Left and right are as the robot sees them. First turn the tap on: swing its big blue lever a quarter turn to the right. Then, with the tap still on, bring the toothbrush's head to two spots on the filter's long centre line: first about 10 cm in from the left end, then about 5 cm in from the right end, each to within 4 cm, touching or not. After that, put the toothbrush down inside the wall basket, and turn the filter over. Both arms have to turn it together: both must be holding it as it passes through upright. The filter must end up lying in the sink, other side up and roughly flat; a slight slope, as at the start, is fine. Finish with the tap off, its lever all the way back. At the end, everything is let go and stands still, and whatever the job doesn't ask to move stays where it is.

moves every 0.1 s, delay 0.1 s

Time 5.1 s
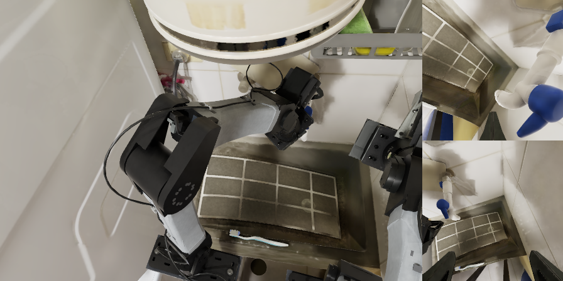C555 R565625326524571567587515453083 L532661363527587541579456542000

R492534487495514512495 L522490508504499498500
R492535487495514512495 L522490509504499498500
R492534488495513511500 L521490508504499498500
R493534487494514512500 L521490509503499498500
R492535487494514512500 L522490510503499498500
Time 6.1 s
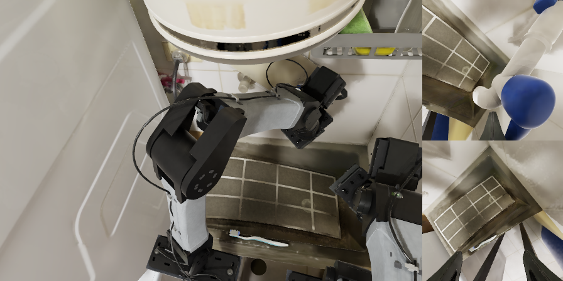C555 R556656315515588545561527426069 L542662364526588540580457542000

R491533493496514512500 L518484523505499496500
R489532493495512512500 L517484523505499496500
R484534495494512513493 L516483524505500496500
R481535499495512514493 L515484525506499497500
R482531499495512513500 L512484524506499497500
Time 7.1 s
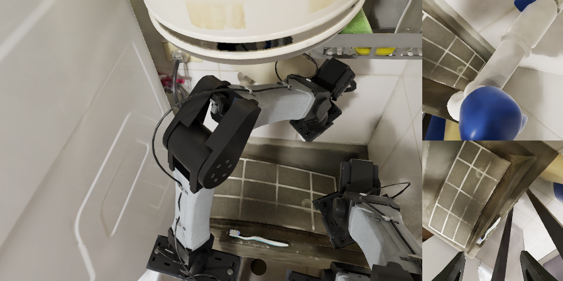C555 R546684312498596527529527408062 L548662368527588539580457543000

R479530499493512514500 L504485508506499498500
R478531496492513515500 L502483498506499498500
R477533499493513515500 L499483489506499498500
R478529498493512514500 L498482486506499498500
R476531495491512515494 L491477486507501498514
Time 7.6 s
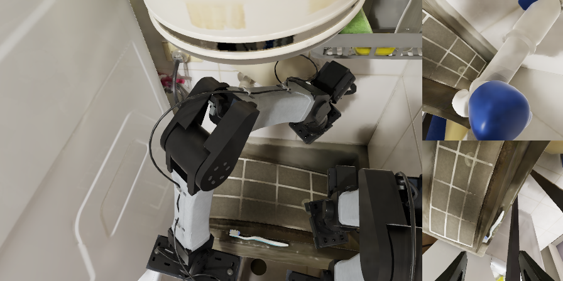C555 R539698314487597521511523403059 L547662366526588540580457542000

R476532498492513515494 L482474488509502499507
R478529497492512514500 L479475491508503500500
R479526498492511513500 L475473496510505501500
R480525504494511513500 L468474499511507503505
R479527507494511514500 L461474500511508505505
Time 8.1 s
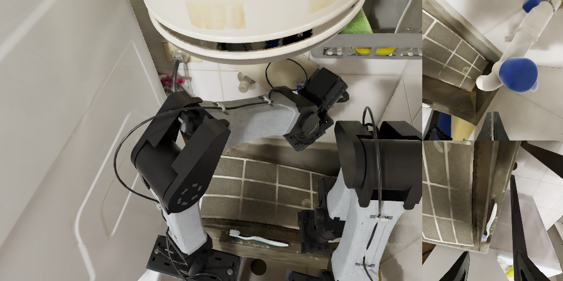C555 R532711311474596514494513401054 L539657360527586544581455537005

R483519508496509511500 L471476504510506504500
R483518507496508510495 L470477503510507504506
R483520508497509511495 L465480500509508506506
R482525507496509512500 L458478500510508507500
R485518504495508510500 L471479501509508505500
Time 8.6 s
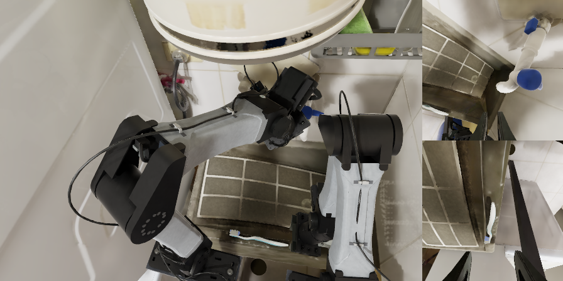C555 R527721312464593512481506402049 L525650360526583550586456528013

R487512504496506508500 L471481499508509505507
R489508506499505507500 L467483497508510506507
R489510506499504506500 L460481496509510506500
R491508503498503505500 L473481498508509504500
R493504504499502504500 L473482497507510505507
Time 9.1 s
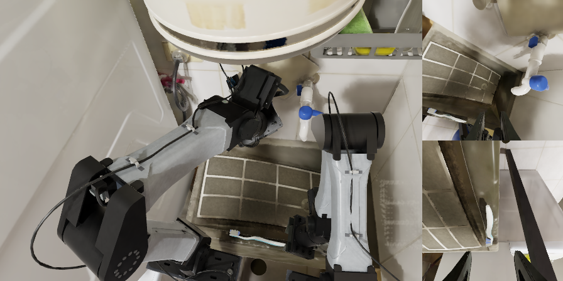C555 R523727312458590511474499403049 L510643360525579556590459518020

R495501505500501503500 L470484496507511506507
R496501505 L463482495508511506500
R496501505 L475483496508511504500
R496501504 L476484496508512505506
R497501502 L472485495507512506506
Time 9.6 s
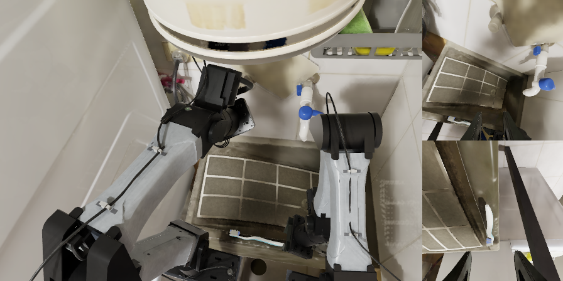C555 R522727313456589511473498404049 L496637359524575561593463508027

R498501501 L465483494508513506500
L477484496508512505500
L482484496507513505506
L484486495506513504506
L482483497507511504500
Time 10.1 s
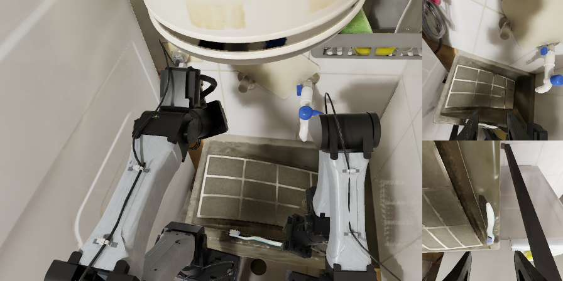C555 R522728314455589511473498404049 L482634358524574563595469501035

L487479498509512503500
L491479499509511502500
L495479501509510502500
L497478502509509502500
L497478502508507501500
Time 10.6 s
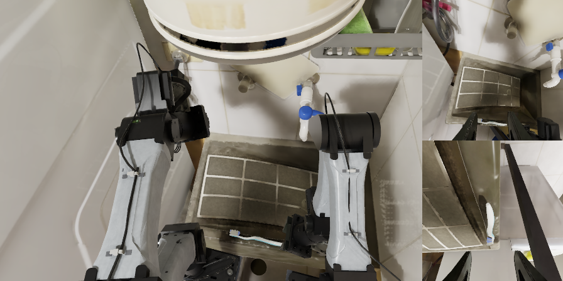C555 R522728314455589511473498404049 L475633357526573563596472493036

L496477502508506501500
L496476502508506501500
L496477502508506502500
L497478503508505501500
L500479503507505501500
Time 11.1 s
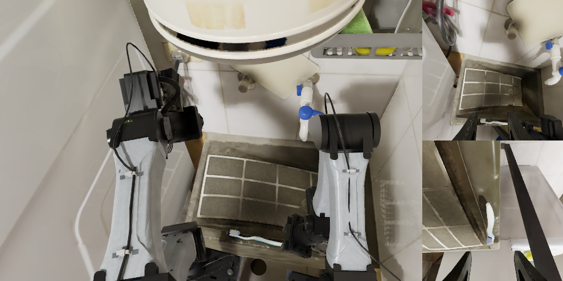C555 R522728314455589511473498404049 L472632356527572564596473490036

L502481503507504501500
L503481503506504501500
L502482503506503500500
L502482503506503500500
L502486503505502500500
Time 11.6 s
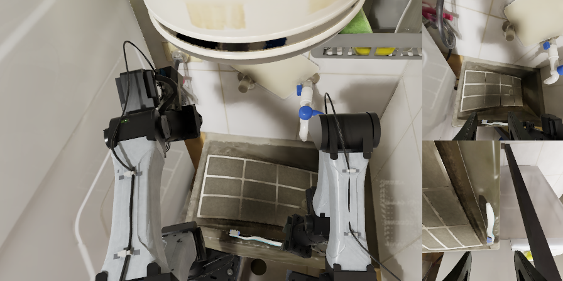C555 R522728314455589511473498404049 L472630356528571565596474487036

L501491501503501500500
L500495501
L500497501
hold
hold
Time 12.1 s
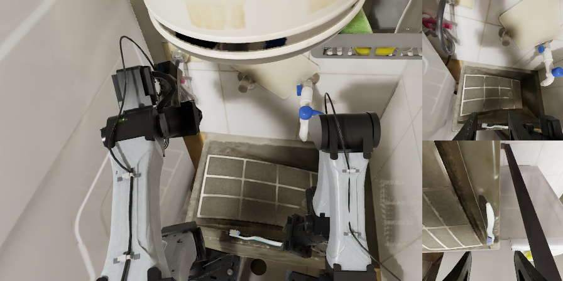C555 R522728314455589511473498404049 L472627357529568567595474484036

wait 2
R499504500
R497507501
R492516503
R489522506
R488525505499501500500
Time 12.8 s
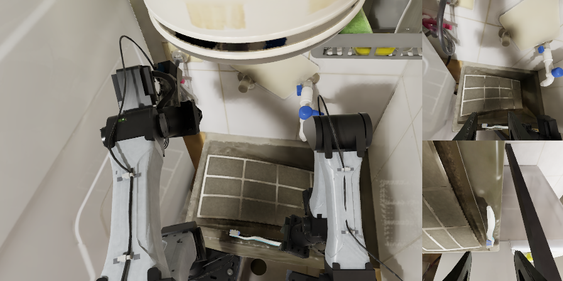C555 R520731314455589511475499403049 L472626357529568567595475484036

R490524503
R492520503
R494517502
R496512502
R498509502
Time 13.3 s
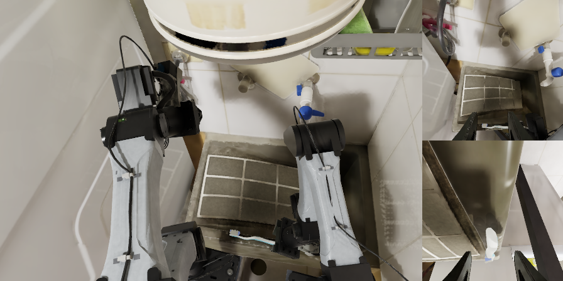C555 R515740316454588510475498403049 L472626357529568567595475484036

R500505502500502498491
R501503501500501498491
R502501501500501498479
R503501501500501499483
R503501500500501499492
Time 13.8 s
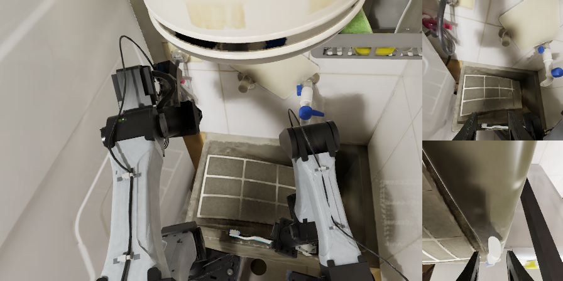C555 R514742317454588510475498403029 L472626357529568567595474484036

R503501500
R503501500
R502501501
R501500501500501499484
R501500500500501500484
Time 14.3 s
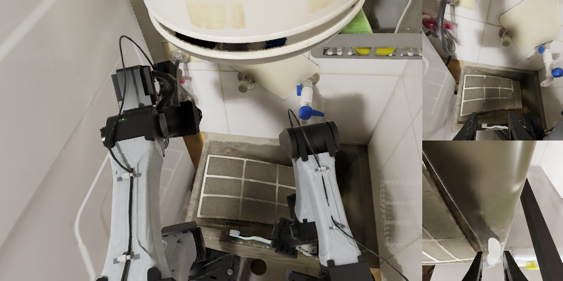C555 R514742317455589510475499403020 L472626357529568567595474485036

R501500501500501500492
hold
hold
hold
R500500501500500500490
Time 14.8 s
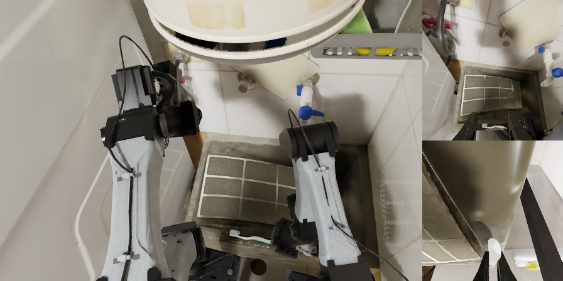C555 R514742317455589510474498403010 L472627357529568567595474485036

R500500500500500500489
R500500500500500500490
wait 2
R500496500
R500493500
R499481502502498498490
R499468503503497497490
R499458510508494494490
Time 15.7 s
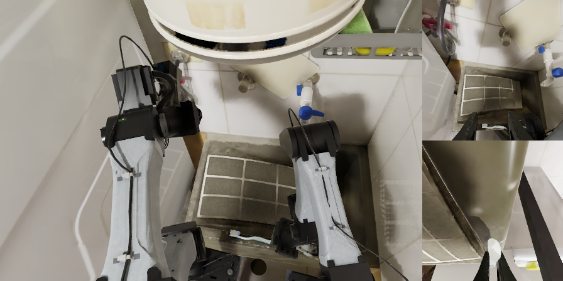C555 R515740316456589511474499403010 L472627357529569567595474485036

R497455514511490492490
R498464511510490491490
R499473508508491492490
R501485504505494495490
R501491501503496497490
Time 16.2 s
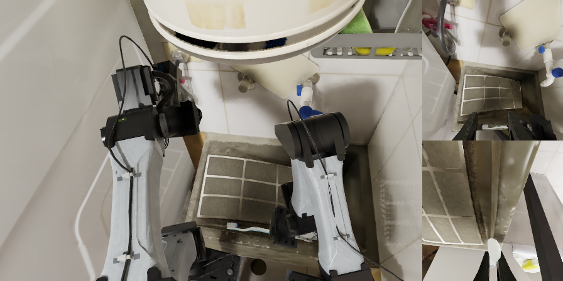C555 R514726321462591516482510402010 L472627357529569567595474485036

R501495500502497498490
R500495499501497499490
R499494500501497499490
R499494500501497499490
R498495502502498500490
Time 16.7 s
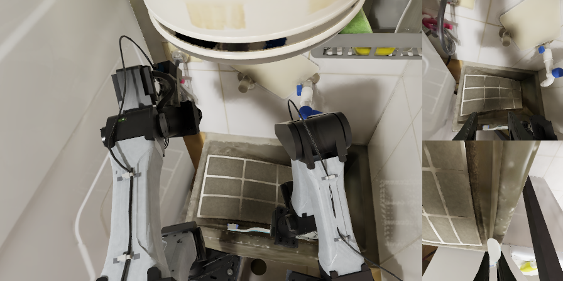C555 R514725320464592516484511402010 L472627357529569567595474485036

R499497501
R500499498
hold
hold
hold
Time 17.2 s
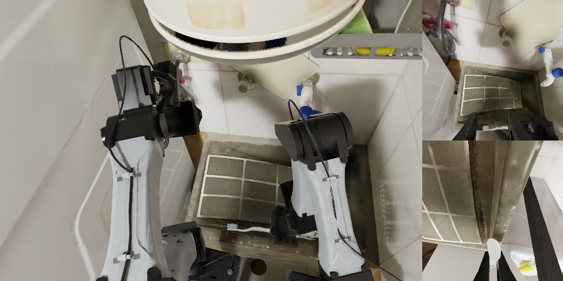C555 R514725321464592517486512402010 L472627357529569567595474485036

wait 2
R499499505501498498490
R498499511503496497490
R496497524507492493490
R495497539512489490490
R494495551516486487490
R496495554516485485490
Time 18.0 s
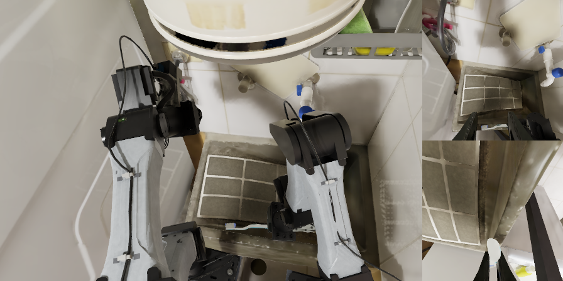C555 R513724326468593518496517402010 L472627357529569567595474485036

R499496539512490488490
R499496540513489488490
R499496542513488487490
R498496537511490489490
R498495541513489488490
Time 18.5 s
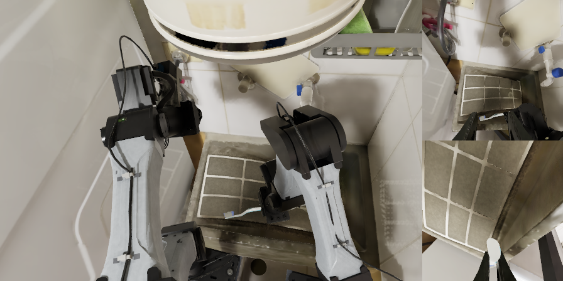C555 R511723340478594527515530406010 L472627357529569567595474485036

R498496542513488487490
R498497536511490489490
R498498538511489488490
R499501538511487485490
R500503531509490488490
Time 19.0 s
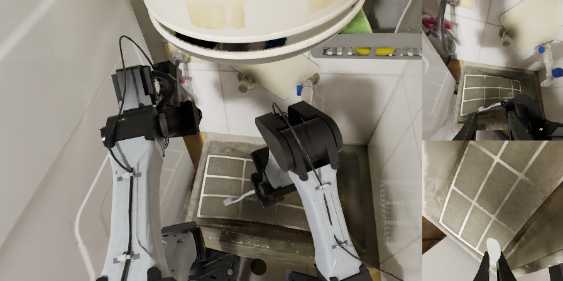C555 R509719354485591538533541415010 L472627357529569567595474485036

R499508530509489487490
R499513529509488485490
R494517536512485483490
R492517539514484482490
R493518536513485482490
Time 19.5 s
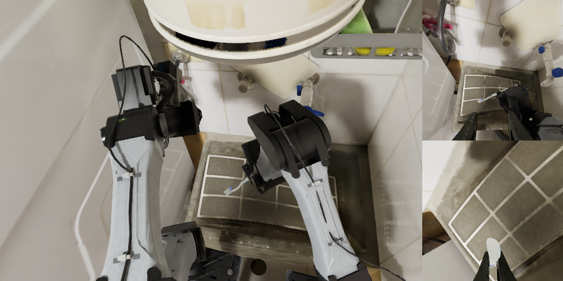C555 R506720368491587549553546429010 L472627357529569567595474485036

R496518532512486482490
R499515524509490486490
R501512516506493489490
R510512508504495491490
R516512504504496492490
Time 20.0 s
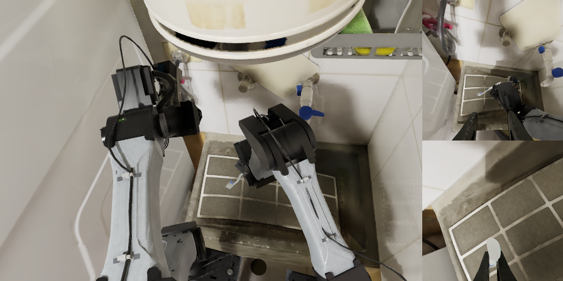C555 R503723377496581559570545444010 L472627357529569567595474485036

R531515499504496490490
R544519491502496488490
R553524486500497487490
R554525484499497486490
R551524485500495486490
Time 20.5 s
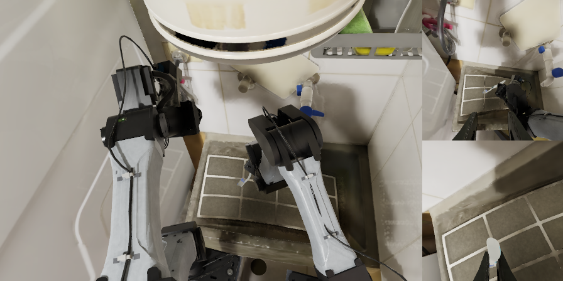C555 R513724378499575566577542453010 L472627357529569567595474485036

R551523484500494486490
R538521486499495489490
R536522485498495490490
R536521486499494491490
R544523484498494490490
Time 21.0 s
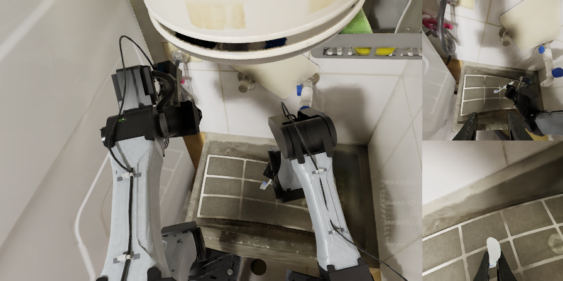C555 R529726376506572570585533458010 L472627357529569567595474485036

R535522484497495492490
R532522486496494493490
R533522488496493494490
R541524488496494494490
R530520490497496495490
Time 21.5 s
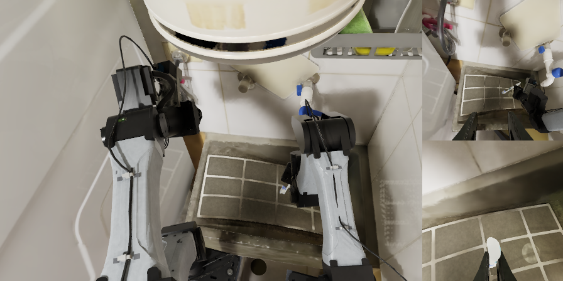C555 R544731373510572569589524462010 L472627357529569567595474485036

R528519494498495496490
R531519498498494496490
R539521498498494495490
R530518496498496496490
R527521494497494497490 L501504499500502501500
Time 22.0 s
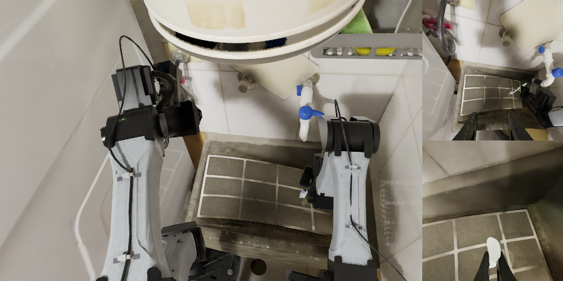C555 R559735372514573567592516464010 L472627357529569567595474485036

R529523494496494497490 L502507499500503503500
R537525494497494496490 L503510498499504504500
R539523493497495496490 L505523496498509508505
R533522493497494496490 L508536494497514512505
R519518495498494498490 L510548493495518516500
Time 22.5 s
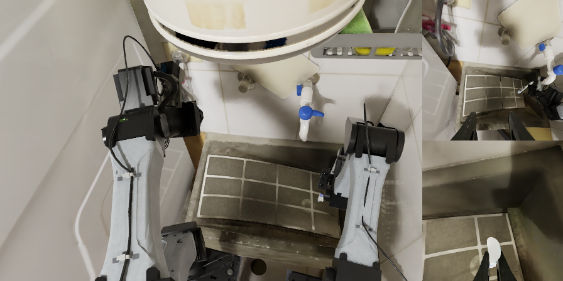C555 R573740370516574565594509467010 L473628357529569566596478480039

R508515496499495500490 L511552492494519518500
R499506492498496501490 L510552492495520519500
R496499487498497501490 L509552491495520520500
R495486480497498501490 L507548491496518519500
R495471480 L506544490496517517500
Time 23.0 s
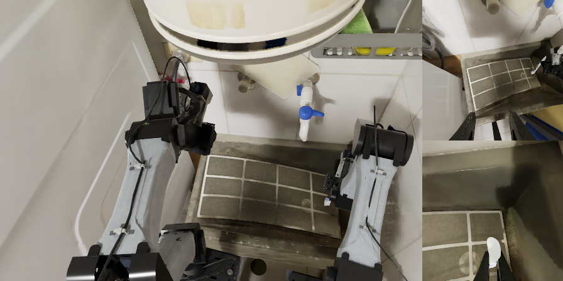C555 R575742366514577562596506471010 L478645355529579554591496458040

R498458488501498500490 L504540491496515515500
R499455489501498499490 L504538491496514514506
R498458485 L504537491496513514506
R497461482500498500490 L504536490496513513500
R499472486 L502530491497510511500
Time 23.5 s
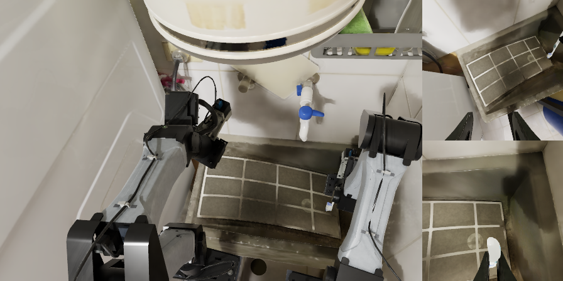C555 R571726358513579560596504474010 L481657353525585546581509441046

R499471487500499500490 L501530490497510511500
R497468484499499500490 L503532490497511511500
R496463481499499500490 L503536489495512512500
R499469489 L501531489495510510500
R500470488500499499490 L501529489496510511500
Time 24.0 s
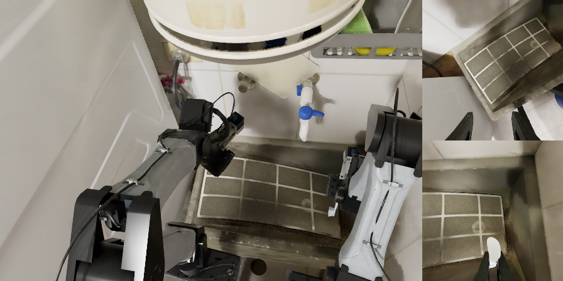C555 R568713351512580558597502476010 L483667352520589541570516431046

R498470483 L502530489497511511500
R497463481499499499490 L503535488496512512500
R500469489 L500530487496509511500
R501469490502499499490 L500530487496510511505
R500469486 L501530488496511512505
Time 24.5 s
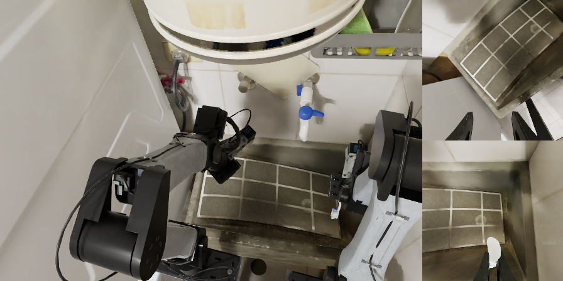C555 R566699344512582556598501479010 L486675351515592537558522422047

R499463484501499499490 L501535487495512513500
R501469492503500499490 L499528487496509511500
R502468497506500499490 L498528487496509511500
R502467495506500500490 L499529488496510511500
R501460495508500500490 L499533486495512513500
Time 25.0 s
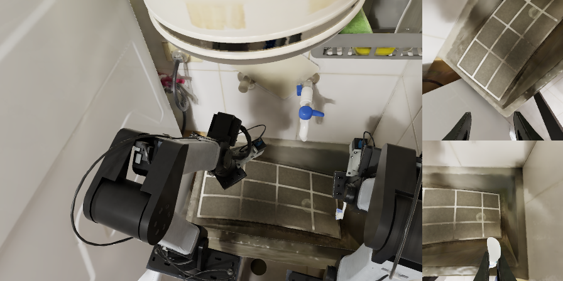C555 R565686339513581557598499480010 L488684351509594533545526415050

R502468500508500500490 L497527485496510511500
R501469501508500500490 L497526486497510511500
R501469498507500501490 L498527487497510512500
R502458501510500500490 L498531485495512513500
R503463504510500500490 L496525487496509511500
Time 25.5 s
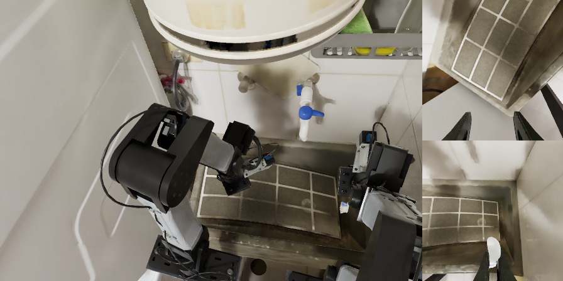C555 R564671337515575564598498480010 L490694349502596529530527408050

R504461507510500500490 L497521491498509510500
R505456508510500500490 L499520494499510510500
R506446510513500499490 L499523493498511511500
R507451511513500499490 L498518495498509509500
R506452509512500499490 L499515498499508508500
